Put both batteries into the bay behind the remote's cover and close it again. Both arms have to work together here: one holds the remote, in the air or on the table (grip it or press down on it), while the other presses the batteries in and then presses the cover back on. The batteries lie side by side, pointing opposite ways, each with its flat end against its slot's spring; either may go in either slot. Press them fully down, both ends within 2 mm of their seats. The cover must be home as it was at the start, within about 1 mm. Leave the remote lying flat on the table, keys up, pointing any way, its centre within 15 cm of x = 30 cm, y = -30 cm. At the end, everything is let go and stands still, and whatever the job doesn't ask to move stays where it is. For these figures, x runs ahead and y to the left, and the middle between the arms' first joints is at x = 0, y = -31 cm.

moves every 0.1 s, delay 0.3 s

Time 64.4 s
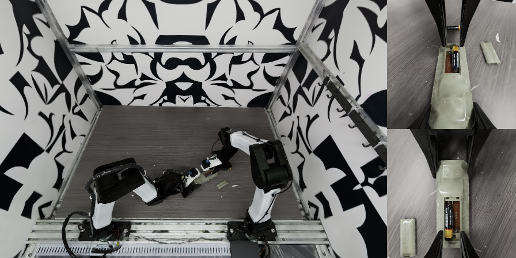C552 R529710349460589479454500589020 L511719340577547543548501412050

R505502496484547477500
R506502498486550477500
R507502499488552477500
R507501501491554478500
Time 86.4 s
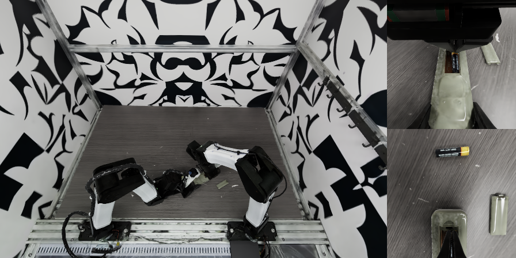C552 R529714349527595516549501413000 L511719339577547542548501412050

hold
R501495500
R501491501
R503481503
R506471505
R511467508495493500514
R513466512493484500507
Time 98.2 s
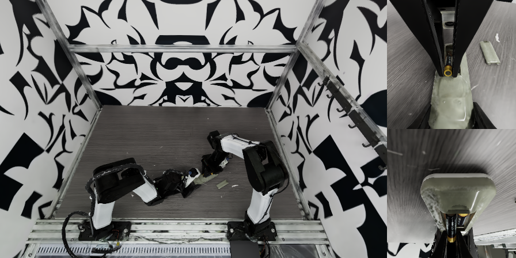C552 R518713344459588476549500413010 L511719339577547542548501412050

R503500502
hold
hold
hold
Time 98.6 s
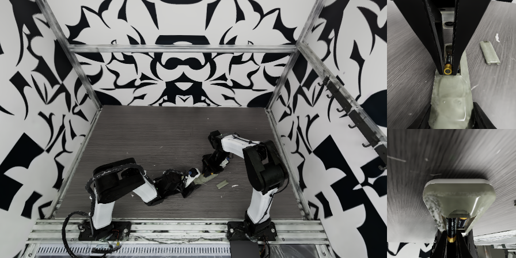C552 R518714345458588476549500413010 L511719339577547542548501412050

hold
hold
R500500500500500500514
R500500500500500500510
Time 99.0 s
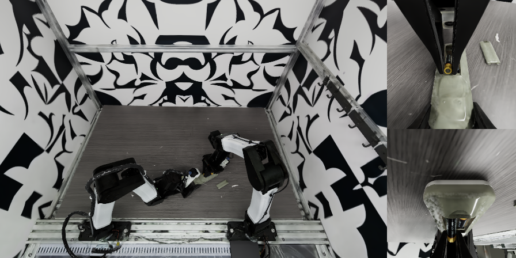C552 R518714345458588476550500413010 L511719339577547542548501412050

R500500501500500500505
hold
hold
hold
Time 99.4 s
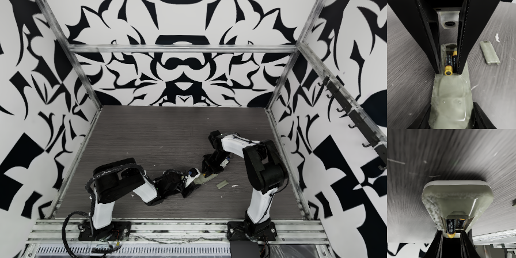C552 R519714345459588475550499413020 L511719339577547542548501412050

hold
R499494500
R499488500
R495488497504500495500
R491488494507500490500
R490490493508500488500
R490490494509501489500
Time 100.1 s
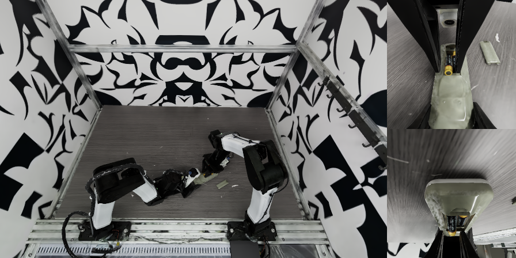C552 R519713346459588476549499413020 L511719339577547542548501412050

R496492499507503492500
R499493502505503496500
R499493503504503498495
R498492502503502500495
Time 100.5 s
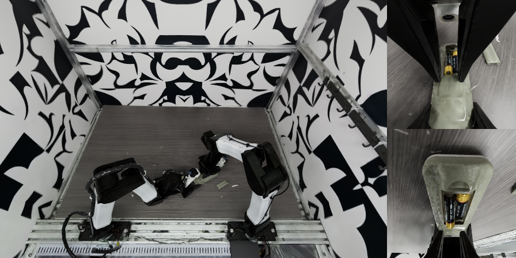C552 R516712343470593480552498414020 L511719339577547542548501412050

R497492502503502501492
R497491501503501501493
R497492501503501501495
R497495501
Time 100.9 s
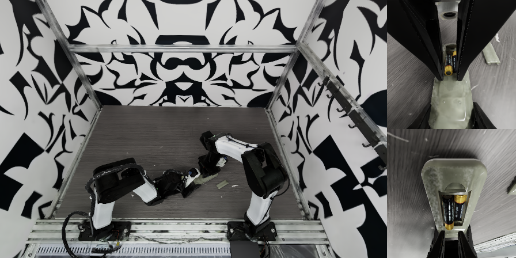C552 R517712343472594481550497414012 L511719339577547542548501412050

R498498500
hold
hold
hold
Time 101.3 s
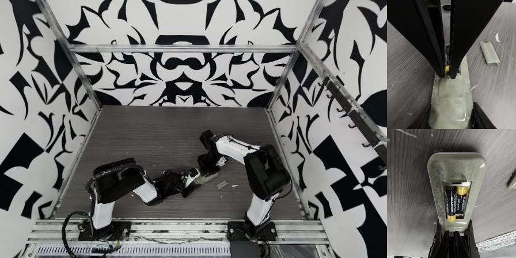C552 R516710343471594483549500413005 L511719339577547542548501412050

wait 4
R500504499
R499508498
R498511498
R498514497
R499513497
R500511498
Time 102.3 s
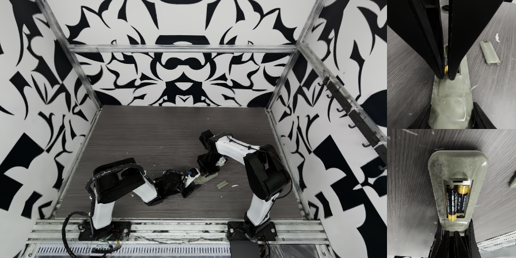C552 R515710344471594484550501413005 L511719339577547542548501412050

R503511499
R506511499
R508512500497500498500
R509512500497499498500
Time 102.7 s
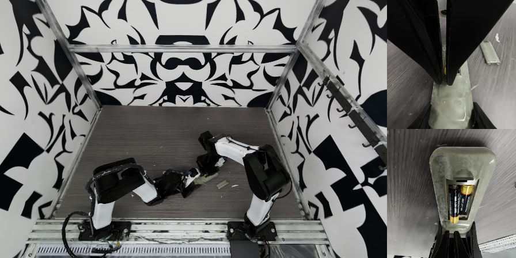C552 R514711344470594485550502413005 L511719339577547542548501412050

R509513500497499498500
R511513501497499498500
R510512500497500499500
R508512499497499499500
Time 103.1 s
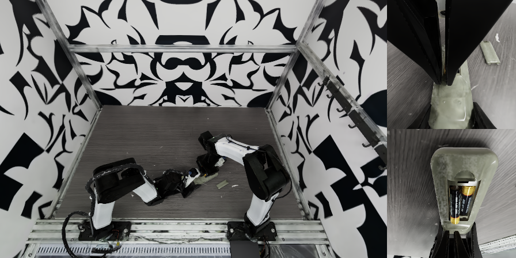C552 R515711344471594485550502414005 L511719339577547542548501412050

R506511498497499499500
R505511497497499499500
R505511497497500499500
R505511497497500498500
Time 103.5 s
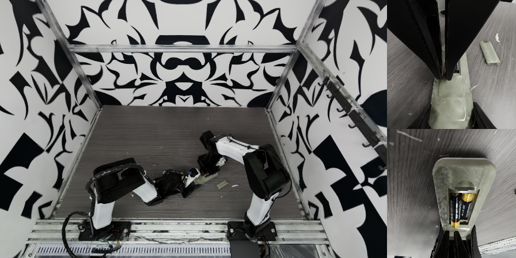C552 R516712345471594485550502413005 L511719339577547542548501412050

R505510497
R503506499
R503504500
R504504500
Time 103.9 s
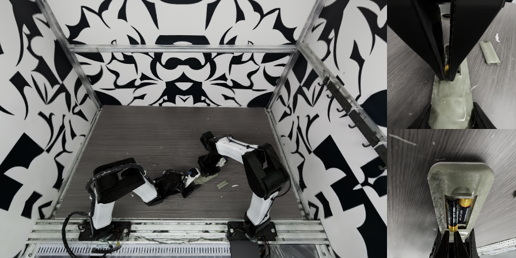C552 R516713344471594483550500414005 L511719339577547542548501412050

R503503500
R503503500
R503503500
R503503500
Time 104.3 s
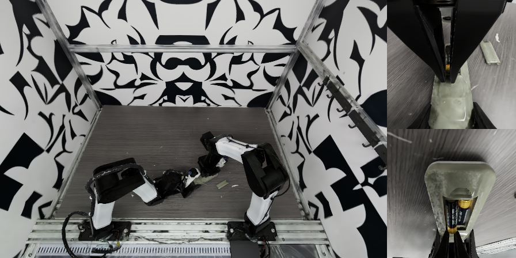C552 R516714344470594483551500414005 L511719339577547542548501412050

R503503500
R503503500
R503503500
R502503500
R502503500
R503503500
R504503501
R506504501
R507504502
R509504503
R510505503
R512505504
R511505504501500497500
R509504502501499497500
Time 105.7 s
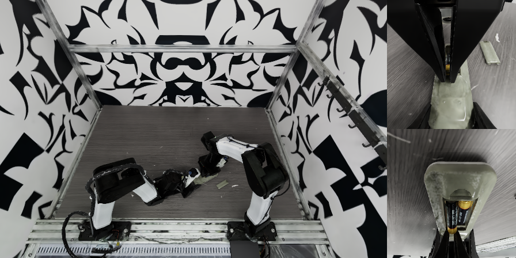C552 R516714344468593482550500414005 L511719339577547542548501412050

R503501499
R501500498
R501500498
R501500498
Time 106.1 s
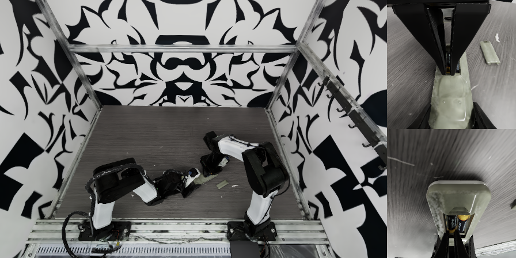C552 R519715345470594483550500413005 L511719339577547542548501412050

R501500498
R501500498
R501500498500500498495
R502499498500500498495
R503502498
R502504498
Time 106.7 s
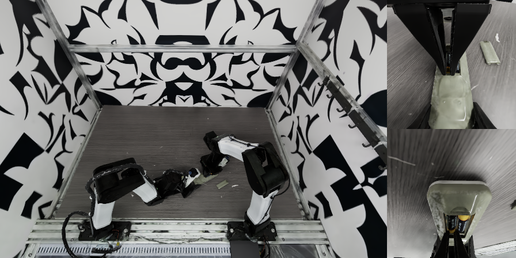C552 R519715345470594483550501414000 L511719339577547542548501412050

R502504497
R502504497500500499506
R502503497
R502503496
R502503496
R503503496
R503503496
R503503496
R502503496
R502503496
R502503496
R502503496
R503503496
R503499497
R504494497
R506486498
R507477499
R521471497502500495516
R529465497505501493516
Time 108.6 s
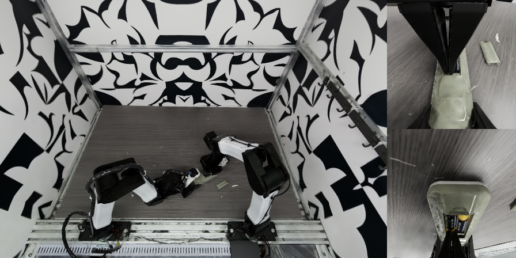C552 R519715345470594483551501414000 L511719339577547542548501412050

R545467491510500488534
R560473480512499481525
R554490479511499482513
R541501485509499485500
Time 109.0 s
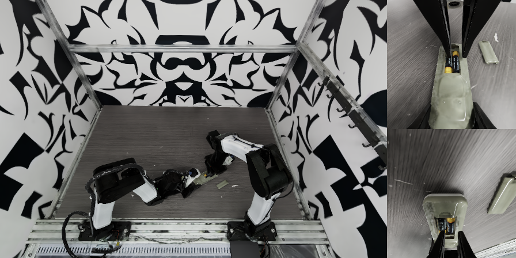C552 R530711345483598487550497414027 L512719339578547542547501412050

R519506497507499493500
R505507504506500499500
R495499511507500504500
R491495511506501506500
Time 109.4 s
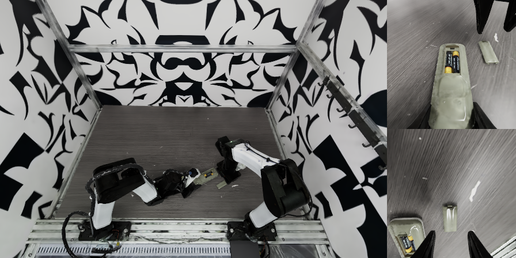C552 R545711336503600491551491414040 L512719339578547542547501412050

R490493509505501506500
R490492507504501506500
R491492506503501506500
R491492505503501507500
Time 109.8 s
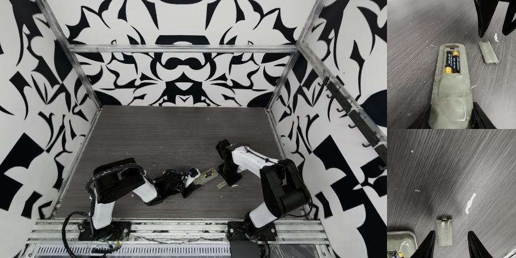C552 R547714337507600494551491415040 L512719339578547542547501412050

R491492505503501506500
R491493505503501506500
R493494504502500504500
R495496503501500503500
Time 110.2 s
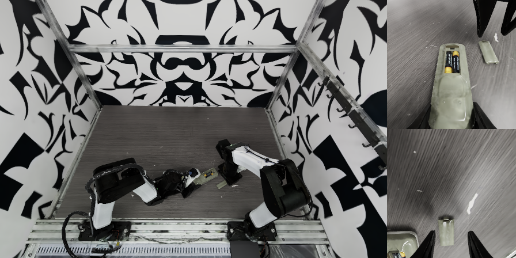C552 R547714337506600495551493414040 L512719339578547542547501412050

R497497503
R498497503
R500498502
hold
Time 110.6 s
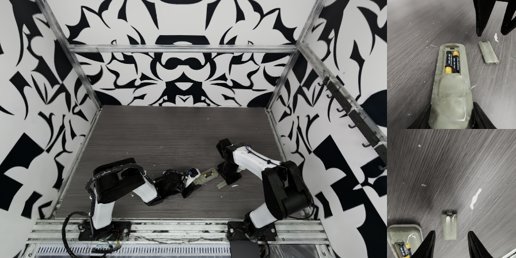C552 R545713337502600496551495414040 L512719339578547542547501412050

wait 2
R502508500502500500500
R503516500503499501500
R503523499
R503526497
R501522499
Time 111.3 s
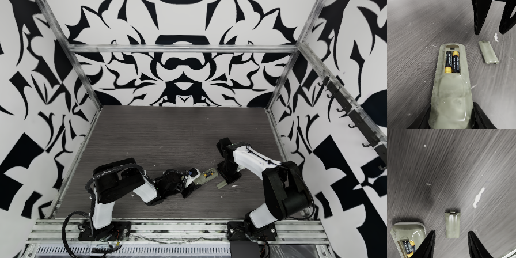C552 R545713339500600498551498414040 L512719339578547542547501412050

R501520499
R501516498
R502513496
R502511495
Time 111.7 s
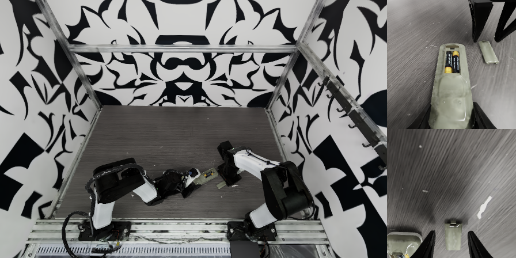C552 R545717339499600500551501414040 L512719339578547542547501412050

R503510493497500498500
R503510492497500498495
R503510492497500498495
R503509493497500498490
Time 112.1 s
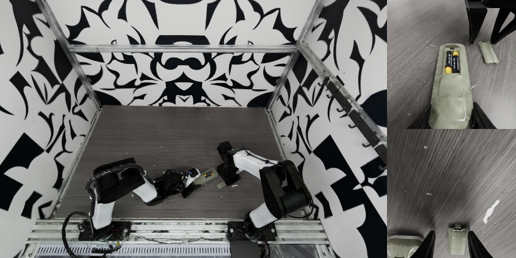C552 R545718340499600502551503414040 L512719339578547542547501412050

R501505497498500499490
R501502499499500499490
R501502499499500499490
R501502499499500499490
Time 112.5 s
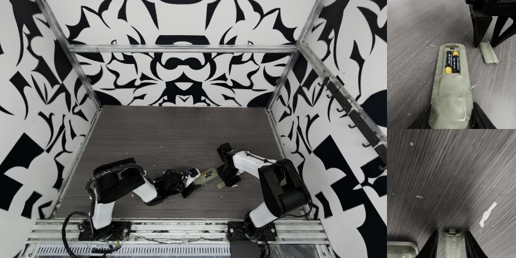C552 R546720338499600500551500414030 L512719339578547542547501412050

R501502499499500499490
R501502499499500499495
R501502499499500499495
R501502499499500499495
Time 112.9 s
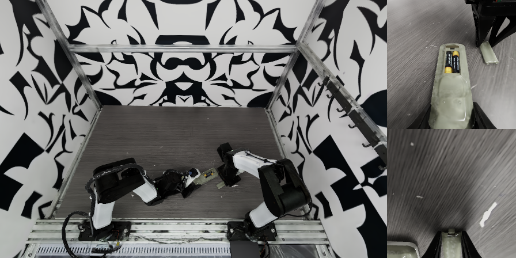C552 R546720338499600500551500414023 L512719339578547542547501412050

R501502499499500499505
R501502499
R502502499
R502502499
R501502499
R501502499
R501502499
R502502499
R501502499
R501502499
R501502499
R502502499
R502494499
R501486499
R499472501500500499500
R496457505502500499500
R485456516507501498500
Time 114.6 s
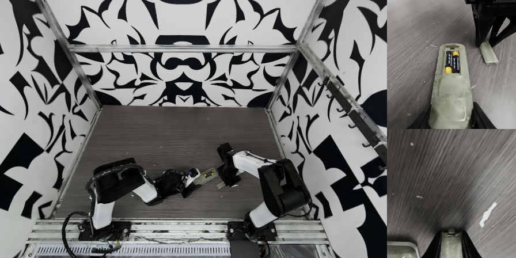C552 R546720338500600499551499414023 L512719339578547542547501412050

R476462521510501497500
R468476525511501495500
R466485530512503494500
R471495527511504494500
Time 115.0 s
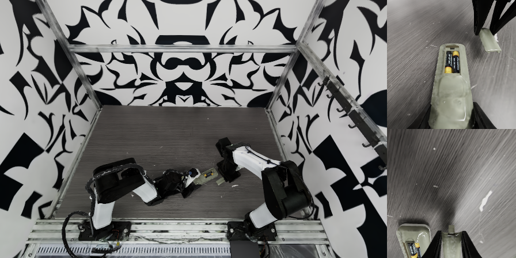C552 R542710342501600503553502415023 L512719339578547542547501412050

R477499524511505496500
R486500517509505498500
R490501513507504500500
R493497511506503501500
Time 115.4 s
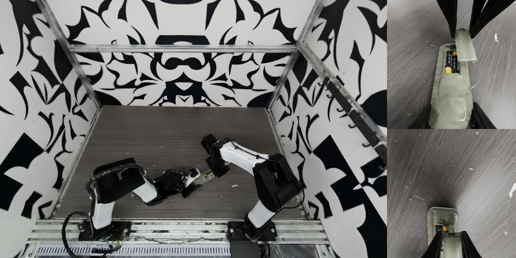C552 R532711348508599510554504416023 L512719339578547542547501412050

R494495509506502501500
R496493507505501501500
R497494505504501501500
R498494504503501501500
